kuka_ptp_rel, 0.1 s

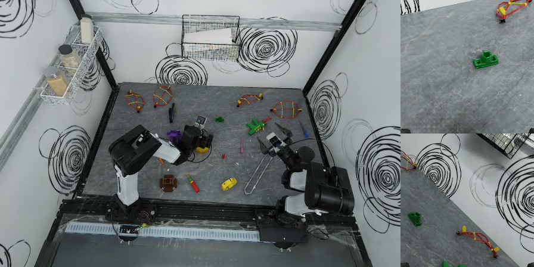R joints -12 79 6 75 -43 -34, 313 -249 185, 84 53 1, 44 -71 56, 90. L joints -43 108 42 40 -18 -7, 375 27 87, 84 -34 -41, -38 -92 -2, 90. Camera -197 24 930, 55 1 -84, 4 -100 1

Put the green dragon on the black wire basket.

R: PTP_REL {A1 -0.22, A2 0.70, A3 0.17, A4 1.04, A5 -1.66, A6 -1.00}
L: PTP_REL {A1 -0.51, A2 0.99, A3 1.56, A4 -0.93, A5 0.72, A6 0.29}
